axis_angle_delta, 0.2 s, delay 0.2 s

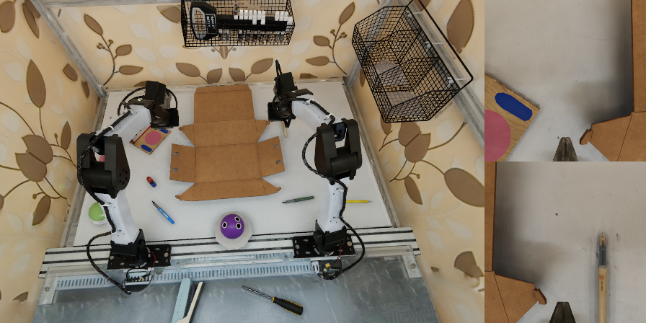R 495 -197 87, 47 11 -88, 6 -99 -9, 0. L 489 218 86, 47 -9 -88, -3 -100 9, 1. Camera -141 -33 889, 48 -2 -88, -6 -100 -1

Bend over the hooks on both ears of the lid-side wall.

right position: 0.0 0.2 -3.2; rotation: -0.26 0.48 -0.84 0.2; gripper: 0.1
left position: -0.3 0.0 -3.1; rotation: 0.11 0.99 -0.10 0.2; gripper: 0.0
